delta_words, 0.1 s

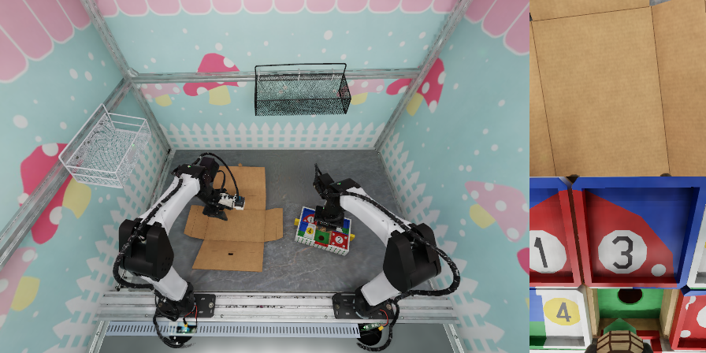R 218 790 338, -4 100 -6, 95 2 -30, 24. L -151 745 381, 36 93 -6, -18 1 -98, 45. Camera 881, -1 80 59, 100 1 0

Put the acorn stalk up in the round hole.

R right 5 up 1 near 10 tipnear 1 tipright 1 close 5 L right 0 close 1
